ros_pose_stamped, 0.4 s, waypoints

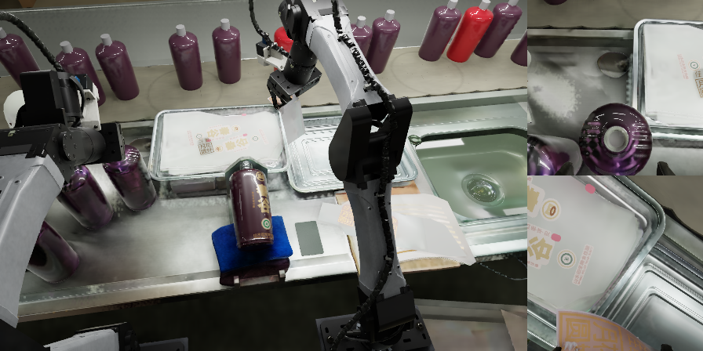R 488 -134 188, 25 14 -96, 57 -82 3, 58. L 354 239 233, 70 2 -71, 2 -100 0, 52. Camera -113 4 711, 59 -8 -80, -13 -99 1
right_pose: {position: {x: 0.4884, y: -0.1341, z: 0.1876}, orientation: {x: -0.944, y: -0.297, z: -0.140, w: 0.029}}
right_gripper: {position: 0.0581}
left_pose: {position: {x: 0.3544, y: 0.2394, z: 0.2332}, orientation: {x: -0.926, y: -0.009, z: -0.379, w: 0.006}}
left_gripper: {position: 0.0523}

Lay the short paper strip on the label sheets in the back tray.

right_pose: {position: {x: 0.4764, y: -0.0788, z: 0.1756}, orientation: {x: -0.917, y: -0.373, z: -0.130, w: 0.056}}
right_gripper: {position: 0.0566}
left_pose: {position: {x: 0.3544, y: 0.2394, z: 0.2332}, orientation: {x: -0.926, y: -0.009, z: -0.378, w: 0.005}}
left_gripper: {position: 0.0519}
